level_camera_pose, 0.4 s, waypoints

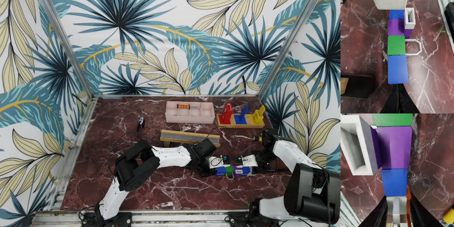R 406 817 330, -5 100 1, 1 -1 100, 38. L 217 829 324, 61 79 -1, -2 -1 -100, 3. Camera 865, 1 77 63, 100 -1 0
R602704333495600501501499600038 L554707331561579499498499400003

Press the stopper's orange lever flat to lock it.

R601704332495600500500500600000 L554707331561579499499499400000
